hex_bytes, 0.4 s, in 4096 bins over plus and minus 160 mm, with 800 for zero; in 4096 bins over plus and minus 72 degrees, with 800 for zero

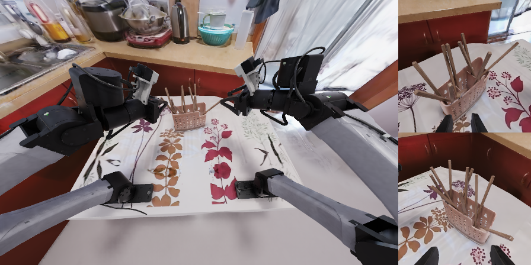R 108 255 335, -74 39 56, 61 1 80, 52. L -125 270 320, 46 40 79, 86 2 -51, 20. Camera 563, 2 82 58, 100 -3 0

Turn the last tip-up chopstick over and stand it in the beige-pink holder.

8008008008008008006F38077FF7FC7FA80A7FDC7F
